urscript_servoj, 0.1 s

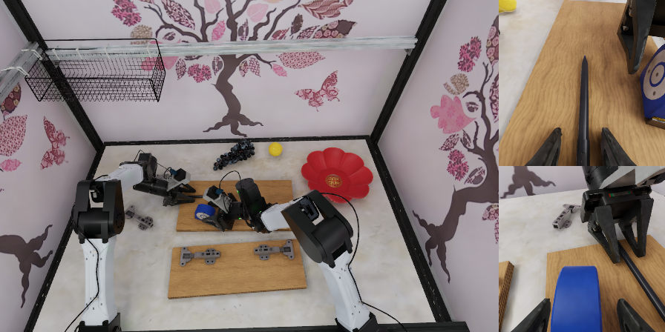R joints 35 127 68 29 -37 -18, 380 86 53, 21 89 -40, 97 -24 -3, 63. L joints -1 142 104 -50 61 86, 464 154 32, 2 -87 -49, -100 -2 0, 37. Camera -115 -47 891, 63 -1 -77, -2 -100 -1
servoj([0.6088, 2.2116, 1.1888, 0.5009, -0.6511, -0.3110]) # right
rq_move(84) # right
servoj([-0.0170, 2.4746, 1.8196, -0.8676, 1.0648, 1.5085]) # left
rq_move(154) # left

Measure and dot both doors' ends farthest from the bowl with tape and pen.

servoj([0.6157, 2.2120, 1.1939, 0.4998, -0.6455, -0.3063]) # right
rq_move(194) # right
servoj([-0.0301, 2.4814, 1.8378, -0.8821, 1.0573, 1.5093]) # left
rq_move(151) # left
